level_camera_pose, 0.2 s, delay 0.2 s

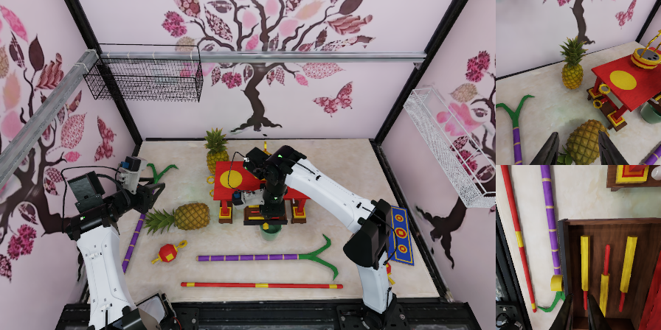R 62 699 375, -11 99 -5, -1 5 100, 16. L -263 598 418, 47 40 79, 87 -7 -49, 39. Camera 880, 0 77 63, 100 0 0
R516675344489599495499505600016 L434650355547540579587493451039

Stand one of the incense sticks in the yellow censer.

R512673346483599499498500600015 L435645354550534580585499447040
